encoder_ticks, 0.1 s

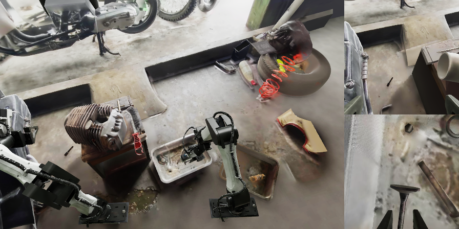R joints 14 145 68 -17 -28 -105, 303 -134 -289, -18 44 -88, 89 46 4, 24. L joints 65 91 94 -61 48 48, 269 566 189, 83 0 -56, 2 -100 3, 94. Camera -143 -3 865, 56 -3 -83, -4 -100 0
2210,3698,2821,1849,1734,853,24,2786,3079,3117,1354,2599,2594,94

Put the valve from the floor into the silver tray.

2215,3736,2852,1877,1733,852,0,2786,3079,3117,1354,2599,2594,94
